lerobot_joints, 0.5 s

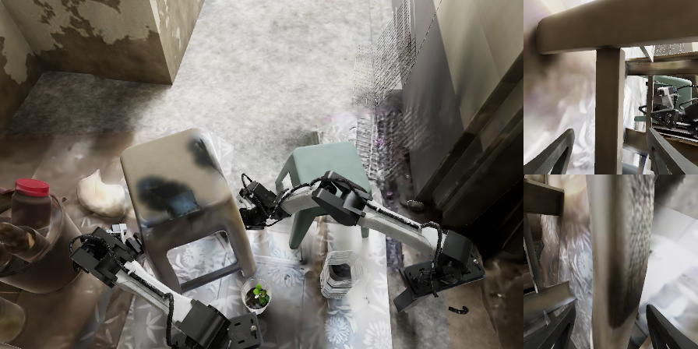R joints 44 181 125 3 -23 50, 387 170 90, 12 66 -74, 8 -75 -66, 75. L joints 42 184 124 -45 61 30, 406 470 102, 49 -74 -47, 7 -50 86, 75. Camera -163 238 1264, 53 -15 -84, -27 -96 0
{"right_j1.pos": 44.5, "right_j2.pos": 181.4, "right_j3.pos": 125.3, "right_j4.pos": 2.5, "right_j5.pos": -23.1, "right_j6.pos": 50.0, "right_grip.pos": 80, "left_j1.pos": 42.5, "left_j2.pos": 183.9, "left_j3.pos": 123.5, "left_j4.pos": -45.4, "left_j5.pos": 61.0, "left_j6.pos": 30.4, "left_grip.pos": 80}

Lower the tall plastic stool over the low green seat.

{"right_j1.pos": 44.6, "right_j2.pos": 181.4, "right_j3.pos": 124.8, "right_j4.pos": 2.9, "right_j5.pos": -23.1, "right_j6.pos": 50.1, "right_grip.pos": 80, "left_j1.pos": 42.5, "left_j2.pos": 183.9, "left_j3.pos": 123.3, "left_j4.pos": -45.0, "left_j5.pos": 61.1, "left_j6.pos": 30.2, "left_grip.pos": 80}
